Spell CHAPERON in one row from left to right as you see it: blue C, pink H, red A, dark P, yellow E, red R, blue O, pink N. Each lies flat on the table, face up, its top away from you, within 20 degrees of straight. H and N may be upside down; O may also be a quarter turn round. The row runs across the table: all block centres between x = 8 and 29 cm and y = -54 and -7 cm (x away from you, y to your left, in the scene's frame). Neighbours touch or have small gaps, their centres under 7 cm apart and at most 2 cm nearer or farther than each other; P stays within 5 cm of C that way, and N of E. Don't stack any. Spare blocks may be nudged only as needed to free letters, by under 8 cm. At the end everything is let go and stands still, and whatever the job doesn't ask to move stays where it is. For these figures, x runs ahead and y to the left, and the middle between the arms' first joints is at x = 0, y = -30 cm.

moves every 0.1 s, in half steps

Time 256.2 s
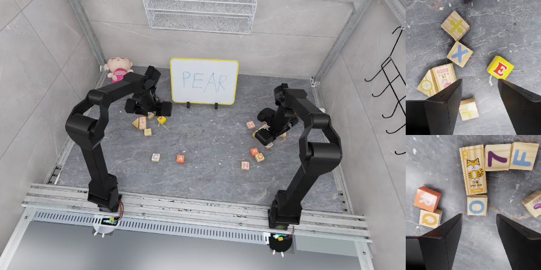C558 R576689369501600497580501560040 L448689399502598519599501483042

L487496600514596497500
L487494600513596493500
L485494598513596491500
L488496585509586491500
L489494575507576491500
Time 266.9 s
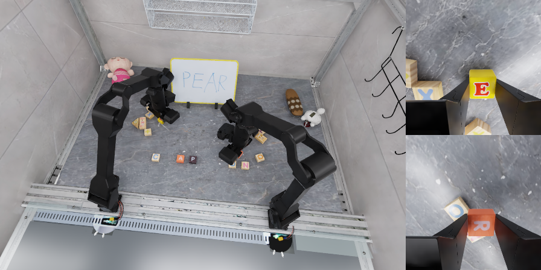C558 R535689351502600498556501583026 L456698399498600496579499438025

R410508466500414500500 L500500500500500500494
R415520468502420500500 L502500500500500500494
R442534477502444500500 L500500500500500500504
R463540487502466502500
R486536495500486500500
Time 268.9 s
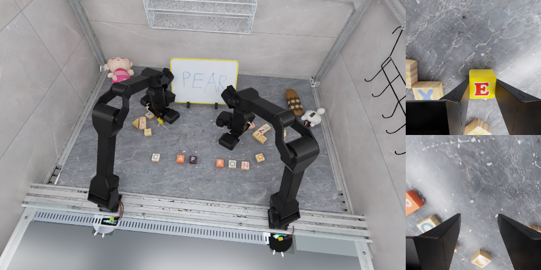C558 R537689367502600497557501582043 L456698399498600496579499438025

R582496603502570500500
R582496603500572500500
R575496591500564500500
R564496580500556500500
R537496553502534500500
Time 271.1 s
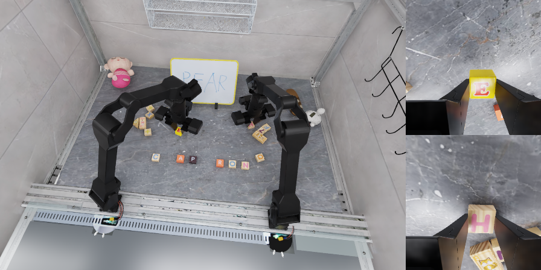C558 R558699393501600497596500530025 L479688376497600496591502459025

R500498502500500500494 L584498414500472500500
R502500500500500500504 L586498414500472500500
R500500500 L586498412502474500500
L581510418502476500500
L575522425500476500500
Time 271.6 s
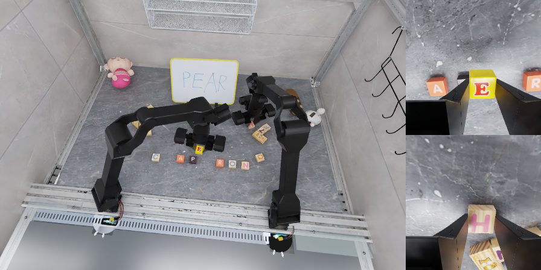C558 R558699393501600497596500530025 L502689352496600498598504483025

L551536449500482498500
L533542469500488498500
L513538487
L506528495
L502514498500500500515
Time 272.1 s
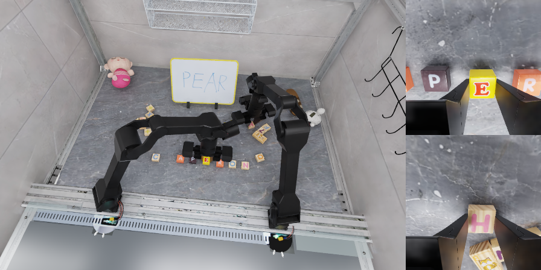C558 R558699394501600497596500530025 L507697346496600499599504490025

L502506500500500500515
L500502502500500500509
hold
hold
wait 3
L500492500
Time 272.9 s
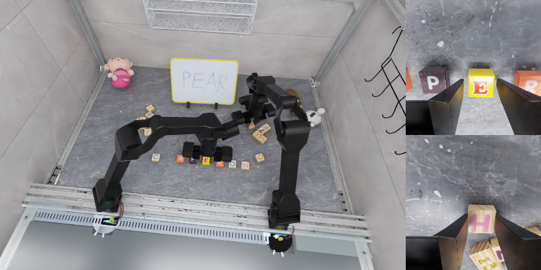C558 R558699394501600497596500529025 L507698346496600499599504490039

L500482500
L492468501
L484456503502500500500
R500490498 L450450519508500499500
R498480500 L420452528510500499500
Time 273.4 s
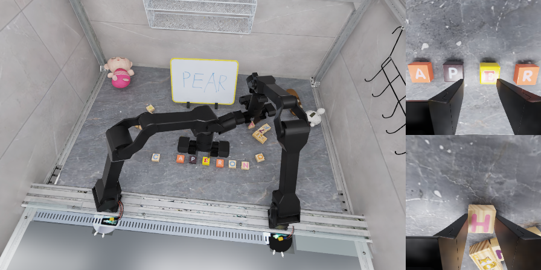C558 R558699394501600497596500529025 L503689347497600500599503490039

R492464497 L391460538514500501540
R485454493 L377466542516500499540
R452456476500506500500 L372472544516500499533
R420466459500510500500 L372472544516500499511
R391482446500514500500 L371472542516500501500
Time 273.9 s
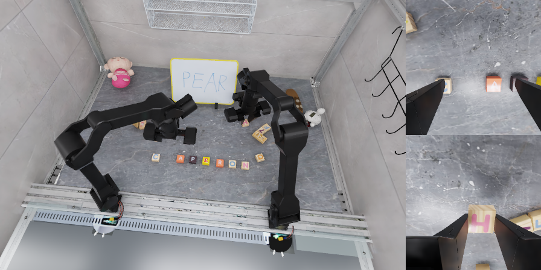C558 R547689388502600497597499525025 L471679359498599514600503491084

R378492439500514500500 L371470542516500499500
R371498436500516500500 L371470542516500499500
R372498438500516500500 L371470542516500499500
R372498438500516500500 L371472542516500499500
R372498438500516500500 L373470542516502499500
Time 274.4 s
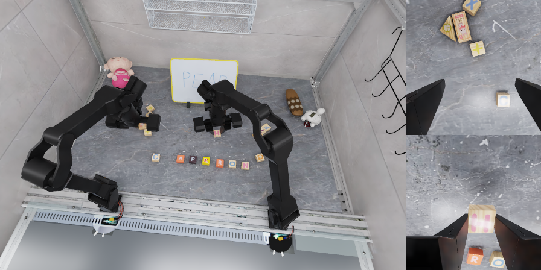C558 R515688373503600498599498513025 L438672370501596526600502491084

R372498438500516500500 L373470542516502499500
R374498437500516500500 L373470542516500499500
R372498438500516500500 L387472539514500499500
R371498436500516500500 L401476533512502499500
R380510439500516500500 L440484522508502499500
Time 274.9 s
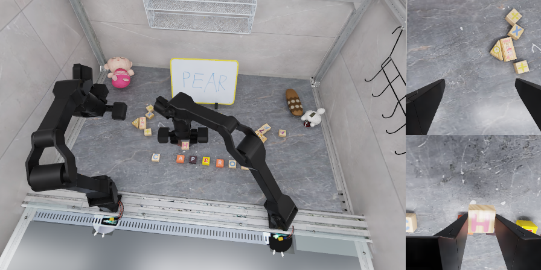C558 R485688359503600499600497500025 L412666379504593536600500491084

R388522442500514500500 L469490511
R422536461500510500500 L490498503
R451544474
R479538492
R494528499
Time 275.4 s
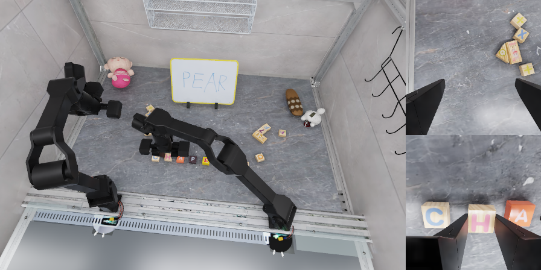C558 R468696350503600499600497493025 L408665380504592538600500491084

R500516500500502500515
R500506502500502500515
R500500500500500500509
hold
R500490500
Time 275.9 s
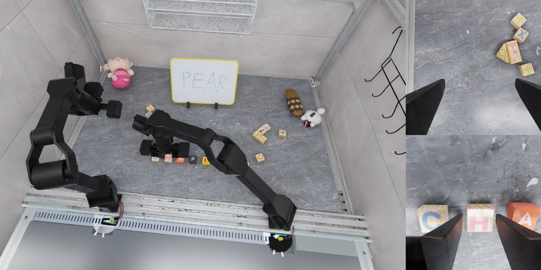C558 R468698350503600499600497493039 L408665380504592538600499491084

R500482500
R506464501
R512452501502500502500
R545444510508500501500
R572442517512500499500
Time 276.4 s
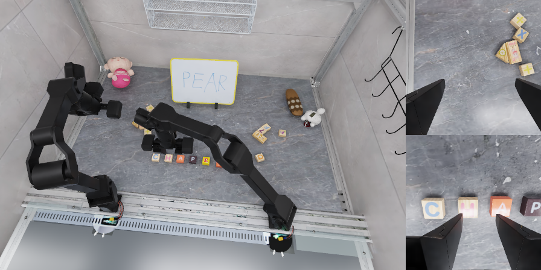C558 R474688351503600502600497492039 L408665380504592538600499491084

R599450523514500499540
R609456524516500499540
R617458525518500498533
R619456525518500498511
R619456525518500498500
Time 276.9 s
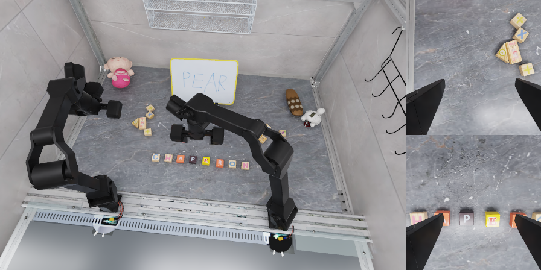C558 R502676357504599515600497491084 L408665380504592538600499491084

R617458525518498498500
R617460525518498498500
R617460523518498498500
R604462520516500499500
R592464520514500499500
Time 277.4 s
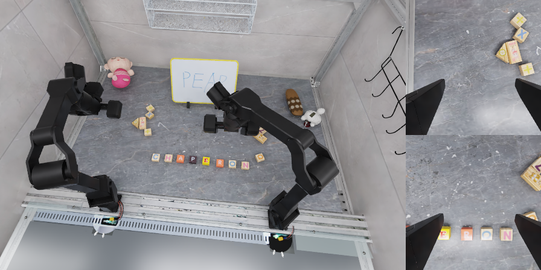C558 R530665363505596529600498492084 L408665380504592538600499491084

R557478511508500499500
R531490507
R508498501
hold
hold
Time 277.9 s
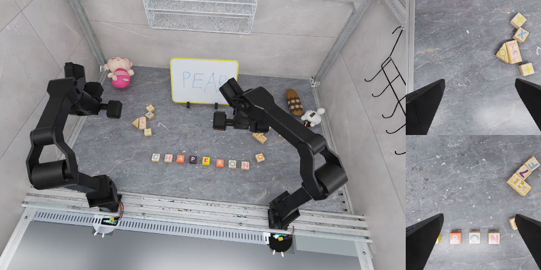C558 R536663365505595531600498491084 L408665380504592538600499491084

hold
hold
hold
hold
hold
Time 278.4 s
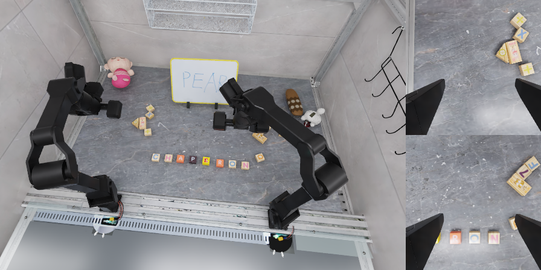C558 R536663364505595531600498491084 L408665380504592538600499491084

hold
hold
hold
hold
hold
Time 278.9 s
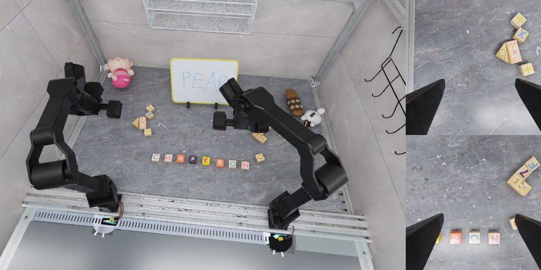C558 R536663364505595531600498491084 L408665380504592538600499491084

done
